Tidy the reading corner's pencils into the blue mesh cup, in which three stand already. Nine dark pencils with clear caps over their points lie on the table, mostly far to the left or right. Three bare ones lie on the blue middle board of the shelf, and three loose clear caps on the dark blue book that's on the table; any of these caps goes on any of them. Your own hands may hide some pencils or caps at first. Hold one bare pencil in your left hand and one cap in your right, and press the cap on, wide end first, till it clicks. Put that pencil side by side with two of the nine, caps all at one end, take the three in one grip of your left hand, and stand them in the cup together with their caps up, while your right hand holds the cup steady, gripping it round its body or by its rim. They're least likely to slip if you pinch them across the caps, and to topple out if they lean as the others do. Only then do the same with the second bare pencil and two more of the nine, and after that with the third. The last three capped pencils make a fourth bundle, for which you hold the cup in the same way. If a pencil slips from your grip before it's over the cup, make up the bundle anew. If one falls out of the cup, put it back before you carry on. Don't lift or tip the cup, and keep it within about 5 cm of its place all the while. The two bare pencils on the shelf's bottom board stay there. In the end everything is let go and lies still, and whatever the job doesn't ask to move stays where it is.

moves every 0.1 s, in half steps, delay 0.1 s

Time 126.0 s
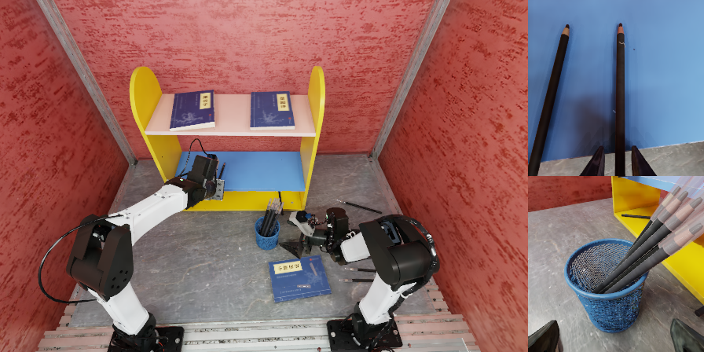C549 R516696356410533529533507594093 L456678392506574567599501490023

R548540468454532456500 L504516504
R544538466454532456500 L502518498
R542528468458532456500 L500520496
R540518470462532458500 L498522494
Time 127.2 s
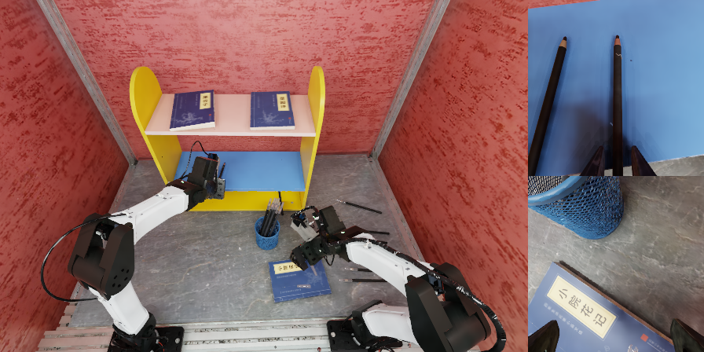C549 R530701341459588524575518564093 L456678394508571570599501488023

R546498462468536456500 L496512492494500502500
R539500472476528467500 L496512492494500502500
R539500474478526469500 L496512492494500502500
R537498476479524471500 L496510492
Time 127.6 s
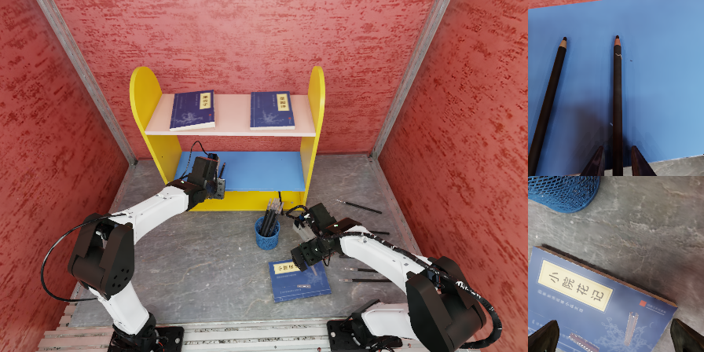C549 R534701337476596515585513551093 L456678394508571570599501488023

R531494478479522471500 L496510492
R523492483487516477500 L496510492
R525492483487514479500 L498510492
R525494481487514479500 L498510492
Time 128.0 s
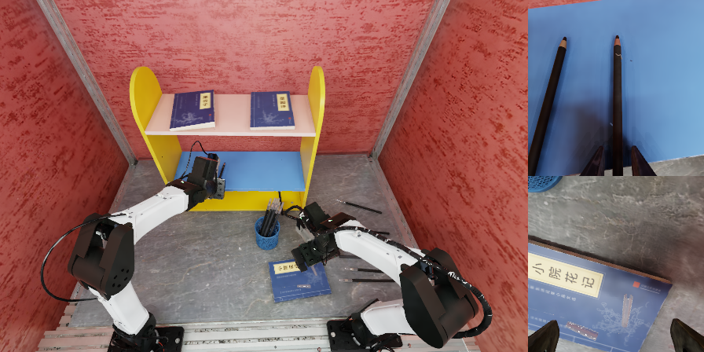C549 R537702334487599508590509543093 L456678394508571570599500488023

R525492481485514477500 L498510492
R523492481485514477500 L498508494
R521490483489512479500 L498508496
R519492489493510484500 L498506496
